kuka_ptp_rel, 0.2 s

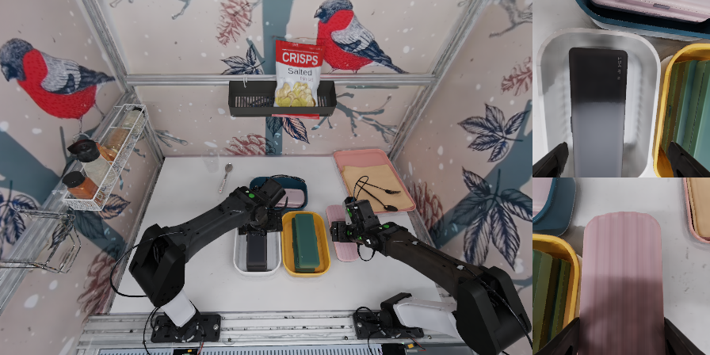R joints 22 70 37 -25 7 19, 284 -212 92, 52 10 -85, 4 -100 -9, 74. L joints -44 94 76 -57 -7 -44, 271 77 146, 26 -10 -96, 2 -99 11, 91. Camera -128 74 882, 64 -1 -77, -2 -100 1

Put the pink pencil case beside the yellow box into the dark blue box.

R: PTP_REL {A1 -0.04, A2 2.62, A3 6.43, A4 -3.26, A5 -3.25, A6 -7.27}
R: GRIP(33.5)
L: PTP_REL {A1 4.12, A2 -3.53, A3 -3.36, A4 0.65, A5 0.07, A6 4.06}
L: GRIP(91.2)
